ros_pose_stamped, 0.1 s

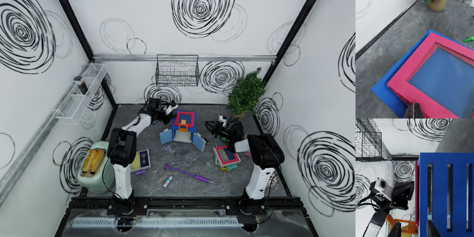R 435 -137 156, 54 84 0, -1 0 -100, 30. L 498 67 161, 41 -71 -57, -86 -51 0, 0. Camera -126 52 888, 64 0 -77, 0 -100 1
right_pose: {position: {x: 0.4349, y: -0.1373, z: 0.1558}, orientation: {x: -0.679, y: 0.203, z: -0.199, w: 0.677}}
right_gripper: {position: 0.0296}
left_pose: {position: {x: 0.4980, y: 0.0669, z: 0.1611}, orientation: {x: 0.770, y: -0.440, z: 0.401, w: 0.232}}
left_gripper: {position: 0.0000}

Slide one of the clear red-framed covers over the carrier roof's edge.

right_gripper: {position: 0.0301}
left_pose: {position: {x: 0.4932, y: 0.0578, z: 0.1618}, orientation: {x: 0.768, y: -0.444, z: 0.398, w: 0.234}}
